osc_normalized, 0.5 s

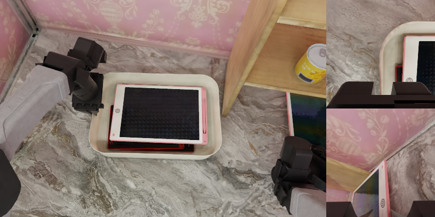R 456 -392 40, 45 -83 -33, -61 -1 -79, 29. L 439 245 65, 24 4 -97, 16 -99 0, 3. Camera 165 -6 775, 42 8 -91, 19 -98 1

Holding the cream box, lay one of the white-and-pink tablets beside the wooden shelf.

[-0.150, -0.008, 0.222, -0.001, -0.003, 0.002, 0.22, 0.000, 0.000, 0.000, 0.000, 0.000, 0.000, 1.00]
